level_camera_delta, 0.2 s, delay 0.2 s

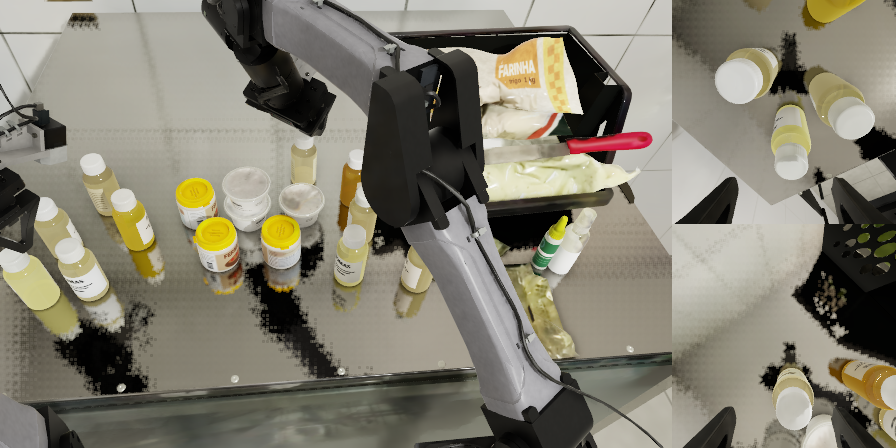R -25 453 584, 25 86 44, 84 4 -54, 67. L -358 446 344, -1 100 3, 87 2 -50, 66. Camera 580, 5 77 64, 100 -6 0

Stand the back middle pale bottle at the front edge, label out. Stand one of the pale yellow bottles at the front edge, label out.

R505503495499502494499 L501507492496501499499
